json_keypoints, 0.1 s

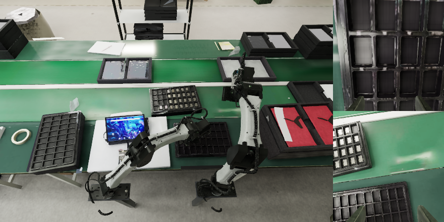R 395 -352 307, 55 -8 -83, -14 -99 0, 60. L 265 -149 68, 27 -4 -96, 0 -100 4, 58. Camera -146 -5 990, 55 -2 -83, -3 -100 1
{"right": {"points": [328.8, -342.5, 406.7, 400.6, -312.4, 307.1, 389.1, -391.3, 306.8]}, "left": {"points": [232.2, -144.3, 183.7, 265.0, -188.2, 70.1, 265.0, -110.7, 66.7]}}

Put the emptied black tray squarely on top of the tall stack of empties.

{"right": {"points": [329.0, -342.5, 406.7, 400.7, -312.0, 307.0, 389.1, -391.6, 306.8]}, "left": {"points": [235.6, -146.1, 179.5, 270.4, -191.2, 66.9, 269.8, -113.0, 62.6]}}
